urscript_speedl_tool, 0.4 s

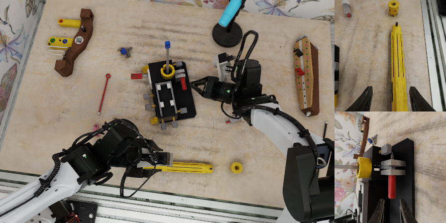R 87 706 272, -79 49 37, 57 82 11, 22. L -30 683 31, 71 70 -5, -7 0 -100, 52. Camera 764, -1 97 25, 100 1 0

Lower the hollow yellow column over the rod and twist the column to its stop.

speedl(in_tool([0.000, 0.000, 0.000, 0.00, 0.00, 0.00]), a=5) # right
rq_move(195) # right
speedl(in_tool([-0.017, 0.033, 0.027, -0.04, -0.01, 0.00]), a=5) # left
rq_move(110) # left
